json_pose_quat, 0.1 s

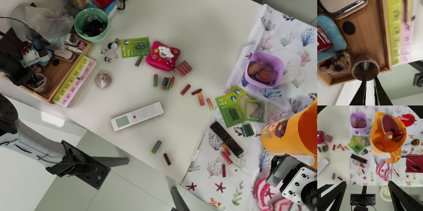R 276 -275 303, 45 1 -89, 1 -100 -1, 92. L 173 523 78, 2 -10 -100, -26 -96 9, 17. Camera 155 -8 758, 22 13 -97, 49 -87 0
{"right": {"position": [0.276, -0.275, 0.303], "rotation": [0.006, -0.972, -0.005, -0.233], "gripper": 0.092}, "left": {"position": [0.173, 0.523, 0.078], "rotation": [0.046, 0.991, -0.128, 0.017], "gripper": 0.017}}

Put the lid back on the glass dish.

{"right": {"rotation": [0.007, -0.972, -0.006, -0.233]}, "left": {"position": [0.201, 0.503, 0.118], "rotation": [0.003, 0.973, -0.229, 0.038], "gripper": 0.022}}
